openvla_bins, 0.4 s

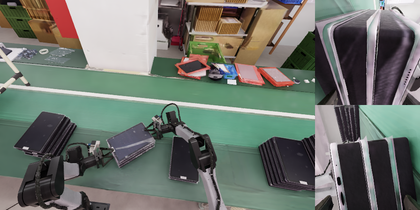R -60 179 928, -97 25 5, 20 61 76, 91. L -262 278 826, 85 -20 49, 22 -70 -68, 80. Camera 890, 3 -66 -75

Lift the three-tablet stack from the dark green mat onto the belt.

128 128 127 128 127 128 247 129 132 130 128 130 129 216
